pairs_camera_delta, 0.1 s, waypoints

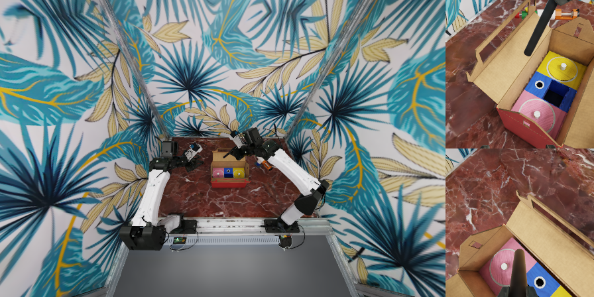R 51 22 723, -62 11 78, 69 -41 60, 12. L -125 64 700, 70 0 71, 53 67 -52, 38. Camera 890, 2 -63 -78

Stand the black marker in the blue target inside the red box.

R: position x=+0 y=+18 z=+16 rotation rx=+0.4 ry=+9.9 rz=-7.9 grip=-12 | L: position x=+1 y=+8 z=-4 rotation rx=-0.2 ry=+1.5 rz=+0.4 grip=+1
